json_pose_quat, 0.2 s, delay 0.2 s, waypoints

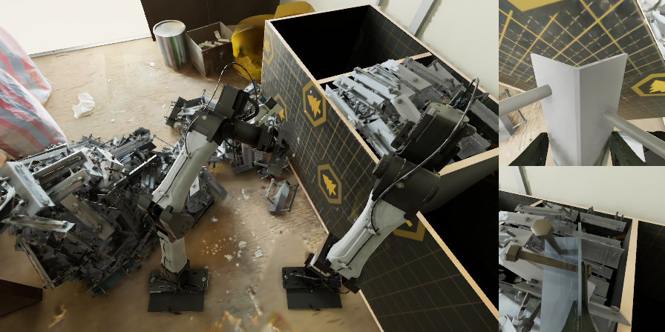R 192 -416 544, 62 -71 -32, -75 -67 4, 2. L 280 -105 396, -5 -89 -45, -63 -32 71, 56. Camera -166 0 964, 56 -2 -83, -2 -100 1
{"right": {"position": [0.192, -0.416, 0.544], "rotation": [0.251, 0.747, -0.323, 0.525], "gripper": 0.002}, "left": {"position": [0.280, -0.105, 0.396], "rotation": [0.501, 0.798, -0.298, 0.153], "gripper": 0.056}}

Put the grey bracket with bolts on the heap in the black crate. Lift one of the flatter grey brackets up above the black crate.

{"right": {"position": [0.214, -0.420, 0.523], "rotation": [0.211, 0.774, -0.316, 0.506], "gripper": 0.000}, "left": {"position": [0.313, -0.120, 0.390], "rotation": [0.534, 0.822, -0.168, 0.104], "gripper": 0.015}}
